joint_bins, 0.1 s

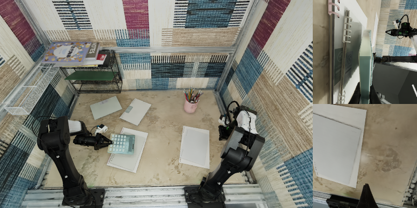R joints -34 100 76 -72 -11 -29, 262 -437 104, 0 21 -98, -8 -97 -21, 0. L joints 13 120 60 -69 69 41, 268 205 66, -2 -96 -28, 4 -28 96, 12. Camera -116 -61 905, 63 -1 -78, -2 -100 0

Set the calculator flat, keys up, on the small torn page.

128 128 128 128 128 128 0 128 129 128 127 128 129 0
